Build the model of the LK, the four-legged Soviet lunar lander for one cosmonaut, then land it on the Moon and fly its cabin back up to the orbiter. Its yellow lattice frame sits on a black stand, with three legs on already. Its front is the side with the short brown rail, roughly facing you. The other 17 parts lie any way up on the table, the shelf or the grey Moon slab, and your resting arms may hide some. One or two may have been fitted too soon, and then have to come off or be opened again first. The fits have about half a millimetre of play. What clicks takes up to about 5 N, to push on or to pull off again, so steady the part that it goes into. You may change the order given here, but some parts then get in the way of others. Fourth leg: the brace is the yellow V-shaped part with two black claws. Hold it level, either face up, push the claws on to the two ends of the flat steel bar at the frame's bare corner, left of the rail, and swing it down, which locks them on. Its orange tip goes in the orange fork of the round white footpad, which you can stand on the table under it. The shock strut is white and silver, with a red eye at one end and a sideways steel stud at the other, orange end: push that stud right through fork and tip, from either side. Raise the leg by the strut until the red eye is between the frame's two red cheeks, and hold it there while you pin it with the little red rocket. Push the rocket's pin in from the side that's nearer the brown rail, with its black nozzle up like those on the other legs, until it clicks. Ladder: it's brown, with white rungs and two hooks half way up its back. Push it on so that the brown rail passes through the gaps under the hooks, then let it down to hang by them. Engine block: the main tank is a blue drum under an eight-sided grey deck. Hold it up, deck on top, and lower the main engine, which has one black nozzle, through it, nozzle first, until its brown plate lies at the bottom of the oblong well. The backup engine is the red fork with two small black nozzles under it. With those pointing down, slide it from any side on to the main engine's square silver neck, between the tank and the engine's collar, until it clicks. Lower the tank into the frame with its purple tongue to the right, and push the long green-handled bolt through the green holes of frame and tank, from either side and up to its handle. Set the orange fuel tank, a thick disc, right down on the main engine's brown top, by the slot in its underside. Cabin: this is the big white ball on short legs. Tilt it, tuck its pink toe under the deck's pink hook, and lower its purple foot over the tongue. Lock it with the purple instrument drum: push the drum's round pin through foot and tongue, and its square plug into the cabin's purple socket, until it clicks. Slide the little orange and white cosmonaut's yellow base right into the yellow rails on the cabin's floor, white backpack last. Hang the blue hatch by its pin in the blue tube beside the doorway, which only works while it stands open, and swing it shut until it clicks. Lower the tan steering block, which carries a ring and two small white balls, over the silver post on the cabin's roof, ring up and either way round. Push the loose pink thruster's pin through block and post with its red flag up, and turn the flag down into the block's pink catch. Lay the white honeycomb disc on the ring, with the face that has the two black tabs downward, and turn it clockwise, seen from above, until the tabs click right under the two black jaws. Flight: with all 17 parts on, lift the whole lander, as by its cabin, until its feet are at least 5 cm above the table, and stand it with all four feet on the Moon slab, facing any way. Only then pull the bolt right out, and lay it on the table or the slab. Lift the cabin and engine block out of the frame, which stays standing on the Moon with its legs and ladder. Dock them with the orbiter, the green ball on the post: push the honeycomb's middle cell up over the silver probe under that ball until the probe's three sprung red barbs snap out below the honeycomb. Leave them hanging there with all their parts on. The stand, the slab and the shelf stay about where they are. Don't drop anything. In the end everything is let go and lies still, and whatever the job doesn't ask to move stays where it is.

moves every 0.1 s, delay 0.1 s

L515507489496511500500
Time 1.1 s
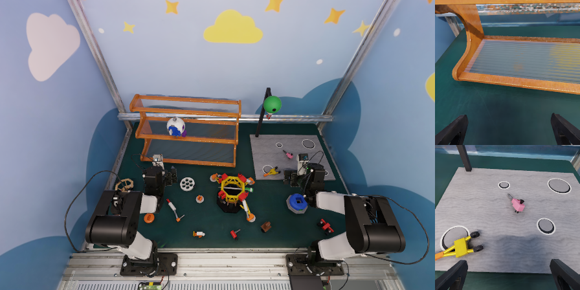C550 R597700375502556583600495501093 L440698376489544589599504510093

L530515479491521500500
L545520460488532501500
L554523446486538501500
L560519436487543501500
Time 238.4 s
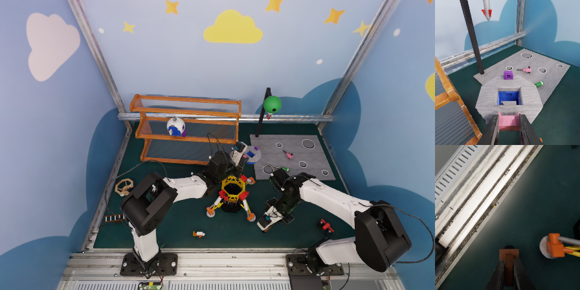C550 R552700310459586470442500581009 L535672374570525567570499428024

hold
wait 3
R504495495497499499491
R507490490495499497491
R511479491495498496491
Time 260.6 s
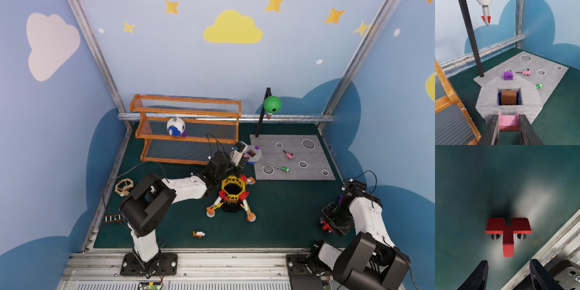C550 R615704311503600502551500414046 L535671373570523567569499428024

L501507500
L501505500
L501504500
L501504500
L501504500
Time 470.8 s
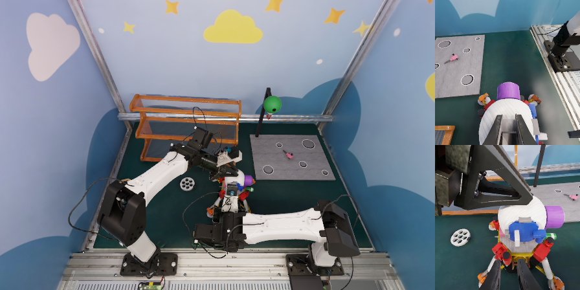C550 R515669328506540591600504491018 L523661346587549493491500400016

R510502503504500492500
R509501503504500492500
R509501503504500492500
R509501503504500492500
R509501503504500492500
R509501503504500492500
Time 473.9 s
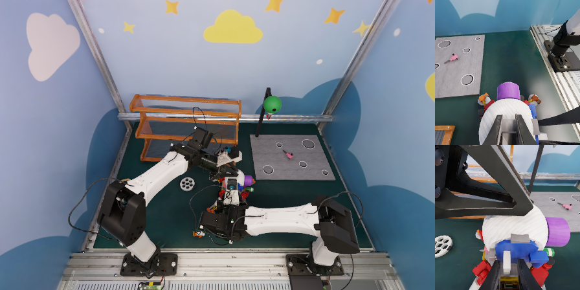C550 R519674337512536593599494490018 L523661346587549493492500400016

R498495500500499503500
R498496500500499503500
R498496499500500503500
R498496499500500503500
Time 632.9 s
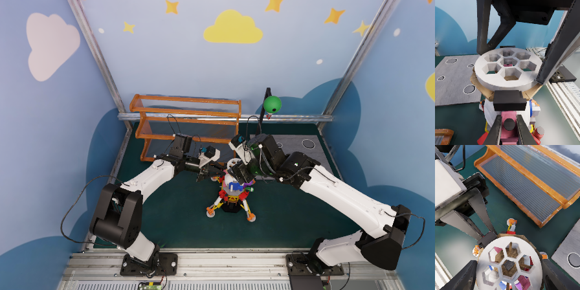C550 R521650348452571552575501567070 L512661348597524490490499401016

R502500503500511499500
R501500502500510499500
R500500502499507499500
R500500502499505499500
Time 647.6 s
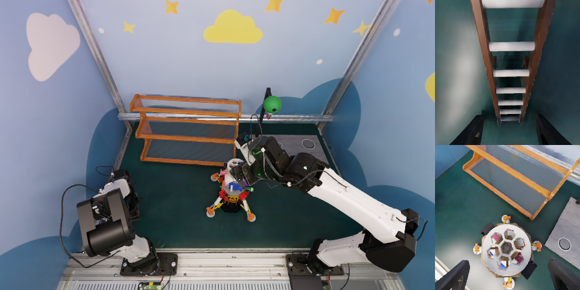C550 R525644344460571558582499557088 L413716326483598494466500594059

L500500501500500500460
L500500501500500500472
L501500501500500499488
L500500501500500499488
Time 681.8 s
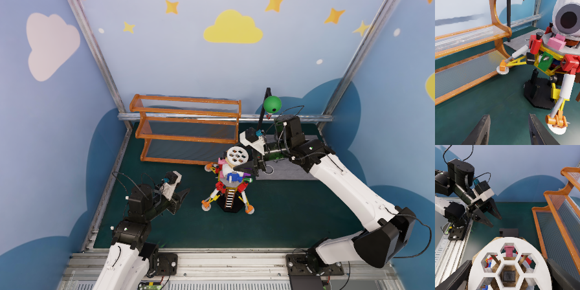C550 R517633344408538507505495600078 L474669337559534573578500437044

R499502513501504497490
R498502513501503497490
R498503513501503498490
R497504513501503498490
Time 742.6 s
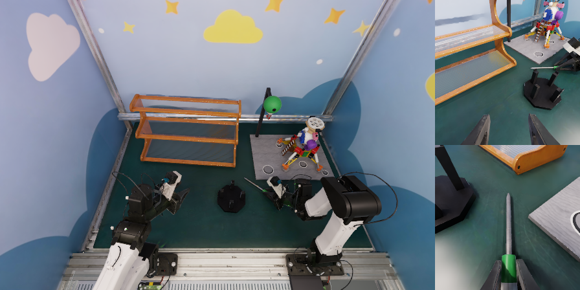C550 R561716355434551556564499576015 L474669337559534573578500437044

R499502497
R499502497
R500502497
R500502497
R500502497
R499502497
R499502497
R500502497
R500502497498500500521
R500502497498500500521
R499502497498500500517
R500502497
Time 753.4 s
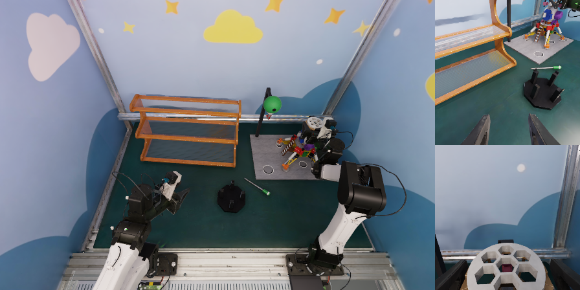C550 R616656412501486599600502499092 L474669337559534573578500437044

R498501501499499499469
R499501500499499499483
R500501500500499499484
R500501500500499499484
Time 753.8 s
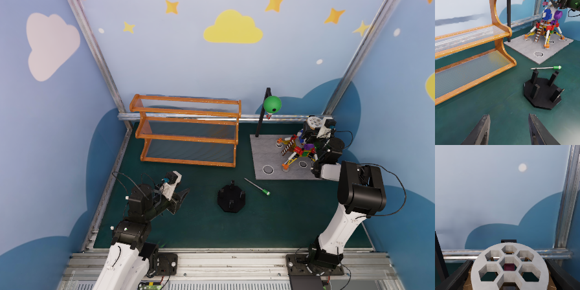C550 R616656412500487599600502500078 L474669337559534573578500437044

R500501500500499499484
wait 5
R500491499502500500490
R501481498504501500490
R501481498504501500490
R501482498504501500490
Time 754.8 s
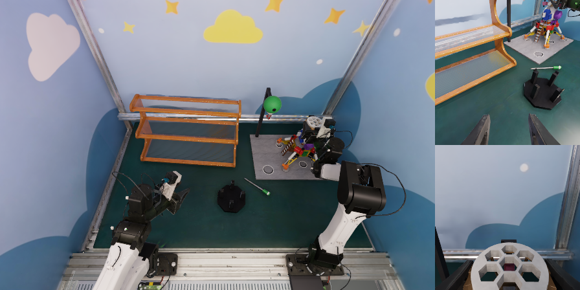C550 R615656413499487599600501501078 L474669337559534573578500437044

R500482498504500500490
R500482497504500500490
R500482497504500500490
R501482497504501499490
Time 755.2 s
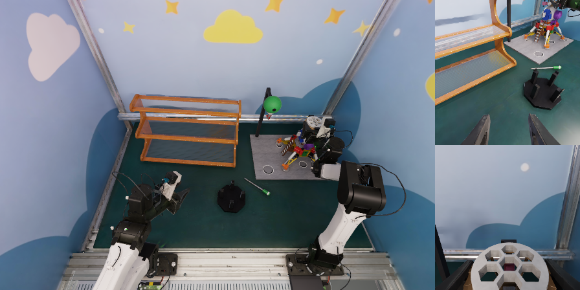C550 R615656413499487599600501501078 L474669337559534573578500437044

R501482497504501499490
R501482497504501499490
R501482497504501500490
R501482497504501500490
R501482497504501500490
R500483497504501500490
R501482497504501500490
R501482497504501500490
R501482497504501500490
R501483497504501500490
R501483497505501500490
R501483497505501499490
R500483497505501499490
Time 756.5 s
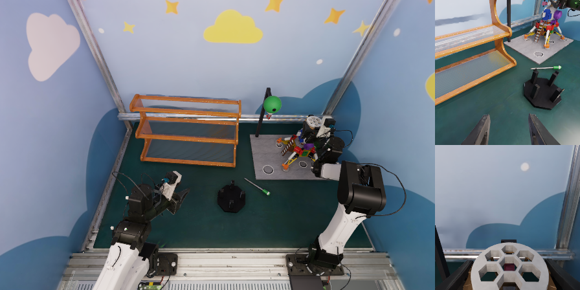C550 R615656413499487599600501501078 L474669337559534573578500437044

R500483497505501499490
R501483497505501500490
R502483496505501500490
R501483496505501499490
R501483497505501499490
R501483497505501499490
R501483497505501500490
R500483497505501500490
R501483497505501499490
R501483497505501499490
R501483497505501499490
R501483497505501500490
R501483497505501500490
R501483497505501499490
R501483497505501499490
R501483497505501499490
R501483497505501500490
R501483497505501500490
R500483497505501499490
R501483497505501499490
R501483497505501499490
R501483497505501500490
R501483497505501500490
R501483497505501499490
R501483497505501499490
R501483497505501499490
R501483497505501500490
R501483497505501500490
R501483497505501499490
R500483497505501499490
R501483497505501499490
R501483497505501500490
R501483496505501500490
R500483497505501499490
R501483497505501499490
R501483497505501499490
R501483496505501500490
R501483497505501500490
R501483497505501499490
R501483497505501499490
R501483497505501499490
R500483497505501500490
R500483497505501500490
R501483497505501499490
R502483496505501499490
R501482496505501499490
R500481497505501499490
R500481497505501499490
R501481497505501499490
R501481496505501499490
R501481496505501499490
R500481497505501499490
R500481497505501499490
R501481497505501499490
R501481496505501499490
R501481496505501499490
R500481496505501499490
R500481496505501499490
R500481496505501499490
R501481496505501499490
R501481496505501499490
R501481496505501499490
R500481497505501499490
R501481497505501499490
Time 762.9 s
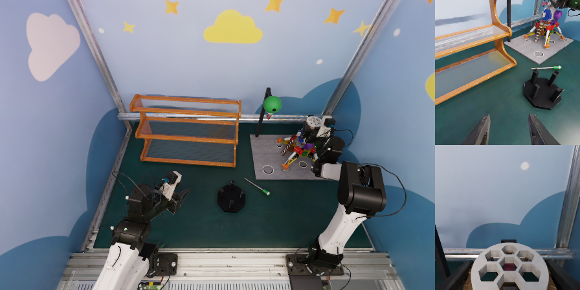C550 R615656413499488599600501501078 L474669337559534573578500437044

R501482497506501499490
R501481497506501499490
R500481497506501499490
R501482497506501499490
R501481497506501499490
R501481497506501499490
R501481497506501499490
R501481497506501499490
R501481497506501499490
R500481497506501499490
R500482497506500499490
R500483497505500499490
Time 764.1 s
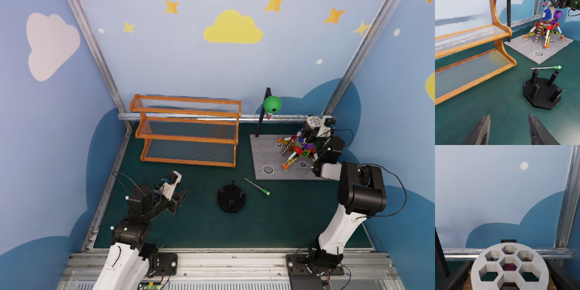C550 R615656413500488599600501500078 L474669337559534573578500437044

R500483497505500499490
R499483497505500499490
R499482497506500499490
R499482497506500499490
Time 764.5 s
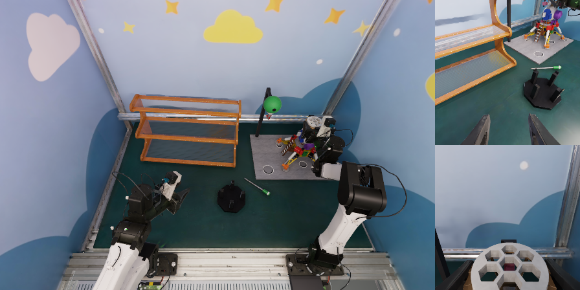C550 R616656413500489599600502500078 L474669337559534573578500437044

R499482497506500499490
R499482497506500499490
R499482497506500499490
R500482497506500499490
R500483497506500499490
R499484497506500499490
R499484497505499499490
R499484497505499499490
R499484497505499499490
R498484498506499499490
R498484498506499499490
R498484498505499499490
R498485498505499499490
R498484498506499499490
R498485498505499499490
R498485498505499499490
R498485498505499499490
R498485498505499499490
R498483498505499499490
R499482498505499499490
R499484498505499499490
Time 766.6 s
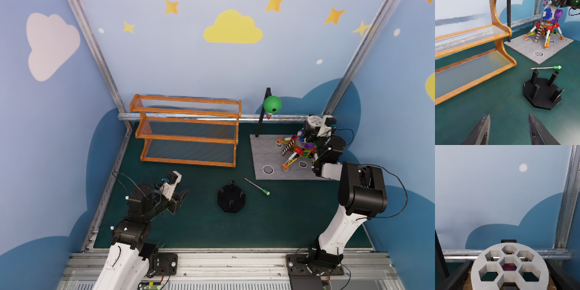C550 R616654412500487599600501500078 L474669337559534573578500437044

R499487499504499499490
R499490500503500499490
R499491500503500499490
R499491500503499499490
R500491500503500499490
R499492500503499499490
R499491500503499499490
R499491500503499499490
R499491500503500499490
R499491500503500499490
R499492500503499499490
R500491500503500499490
R500492500503500499490
R499491500503499499490
R499492500503499499490
R499492500503499499490
R499492500503500499490
R499491500503500499490
R499491500503499499490
R500492500503500499490
R500492500503500499490
R499491500503499499490
R499492500503499499490
R499492500503499499490
R499491500503500499490
R499492500503500499490
R499492500503499499490
R500492500503500499490
R500492500503500499490
R499492500503499499490
R499492500503499499490
R499492500503499499490
R499492500503500499490
R499492500503500499490
R500490500501500500490
R500487501499500500490
R500482501
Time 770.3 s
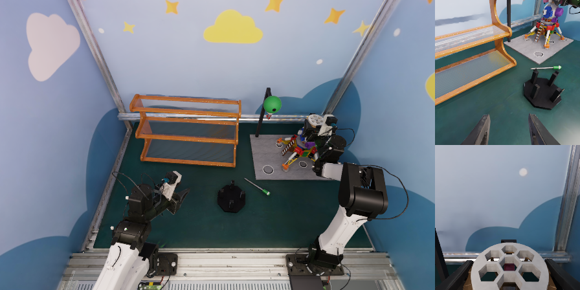C550 R616652412500487599600501500078 L474669337559534573578500437044

R500479501498500501490
R500481501
R500486501
R501490502
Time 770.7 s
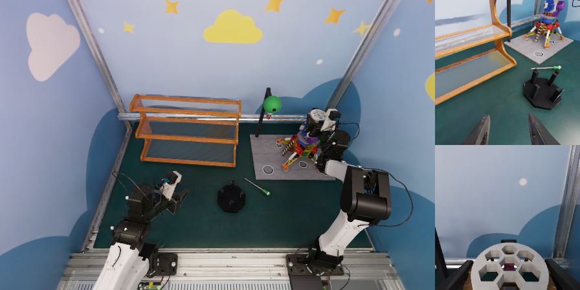C550 R615643412500485599600501500078 L474669337559534573578500437044

R501493502497500501490
R501492502
R501489501
R501485501
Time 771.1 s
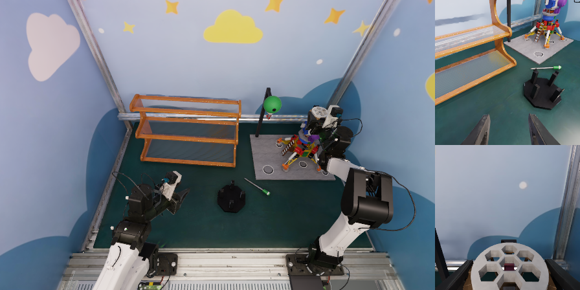C550 R615641413500488599600501500078 L474669337559534573578500437044

R501483500
R501483500
R501484500
R501486501
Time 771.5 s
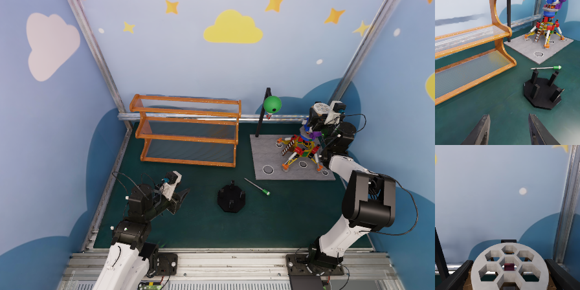C550 R615635412500487599600501500078 L474669337559534573578500437044

R501486501
R501485501
R501483500500500500490
R501487500
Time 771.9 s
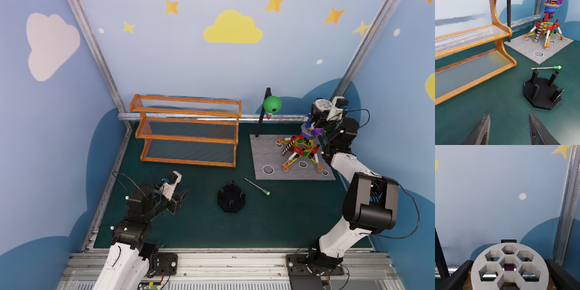C550 R615630413500487599600501500078 L474669337559534573578500437044

R502492500
R502498500
hold
hold
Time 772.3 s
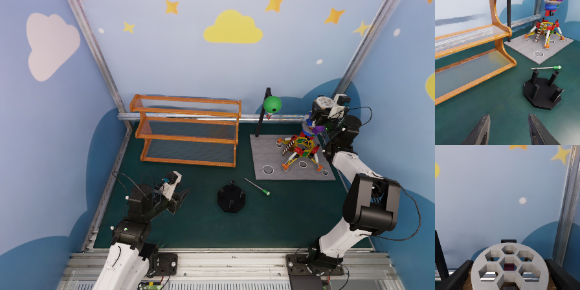C550 R615628413500487599600501500078 L474669337559534573578500437044

hold
R502499500
R502499500
R502498500
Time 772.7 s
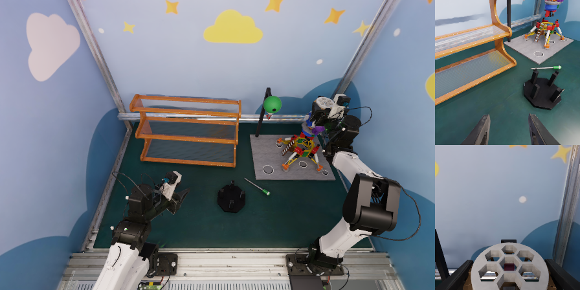C550 R615629413500487599600501500078 L474669337559534573578500437044

R501498500
R501497500
hold
hold
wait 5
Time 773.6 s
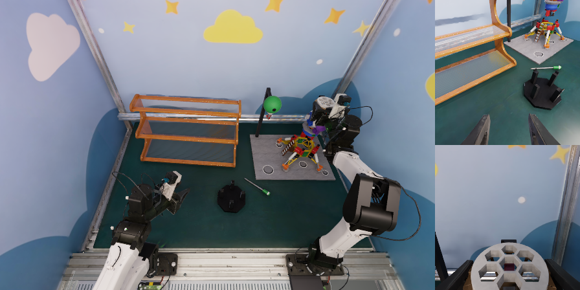C550 R616628413500487599600501500078 L474669337559534573578500437044

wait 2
R496500499500501500490
R493499498
R483498495500502500490
R476498492
R465502490500501500490
R461508488500501501490
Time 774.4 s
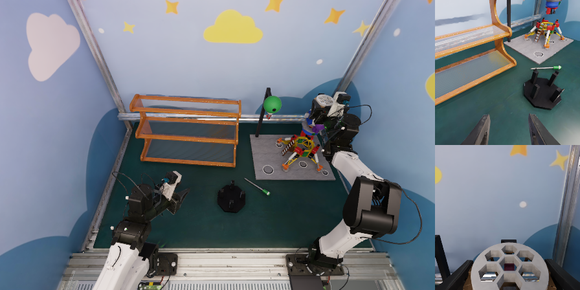C550 R610623410501483599600501500078 L474669337559534573578500437044

R462520489
R465527490498503500490
R468530490498503500490
R471529489499504499490
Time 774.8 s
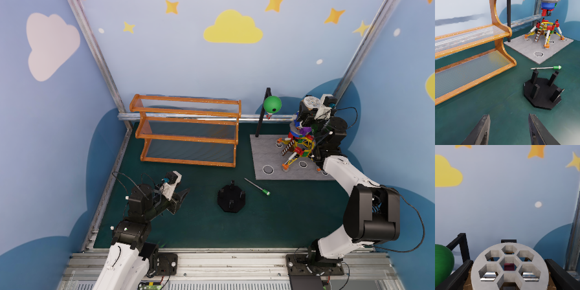C550 R596627407499485599600502502078 L474669337559534573578500437044

R472527487501504499490
R471525486502504499490
R472526486502503500490
R472526486502503500490
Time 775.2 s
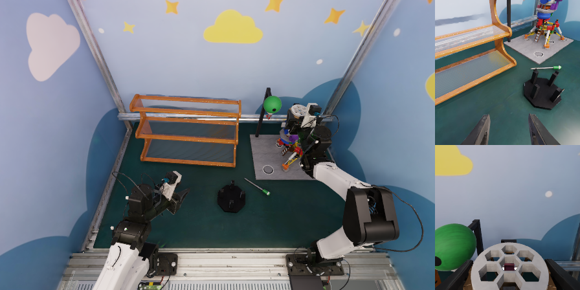C550 R586635404499487599600502501078 L474669337559534573578500437044

R473527486502503500490
R473529486502503499490
R474532488502503499490
R474537489501503499490
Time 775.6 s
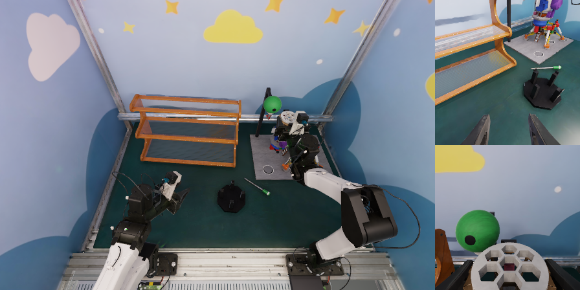C550 R576639399498484599600503502078 L474669337559534573578500437044

R474543494499503499490
R476546496497502499490
R480544498496501498490
R487540500496501498490
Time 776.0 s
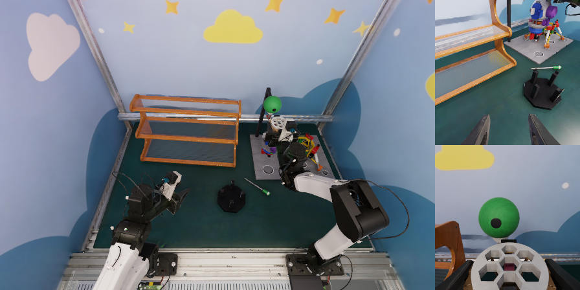C550 R567646398498483598600503502078 L474669337559534573578500437044

R491536502497502498490
R493535503496501497490
R493535503496501497490
R493533502496500497490
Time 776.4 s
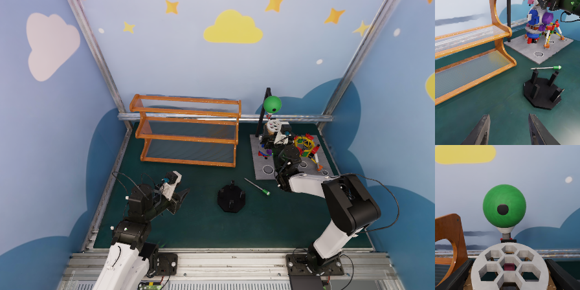C550 R566650399499483599600503501078 L474669337559534573578500437044

R493529501496500497490
R494528502496500497490
R495528503496500497490
R495529505496500497490
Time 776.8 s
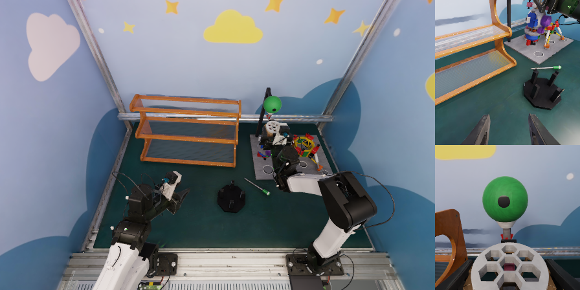C550 R565652400500483599600503501078 L474669337559534573578500437044

R495529504496500497490
R495524503497500497490
R496519501498500498490
R496517501
